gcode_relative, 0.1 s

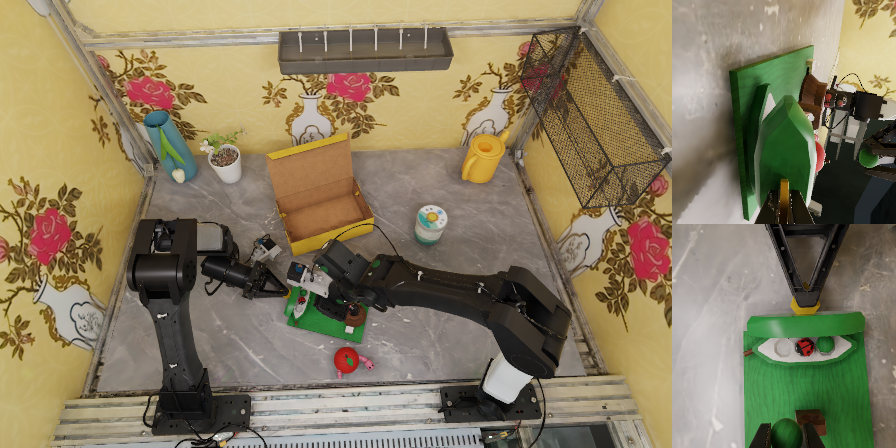R 213 51 99, 15 50 -85, 95 -32 -2, 16. L 262 143 44, -27 -90 -34, -10 -33 94, 4. Camera -122 11 919, 55 0 -84, -3 -100 -2

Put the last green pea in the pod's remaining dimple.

T1 G91 G1 X0.4 Y1.1 Z-3.7 A-0.1 B0.0 C0.1 S10.9
T2 G91 G1 X0.0 Y0.0 Z0.0 A0.0 B0.0 C0.0 S0.0
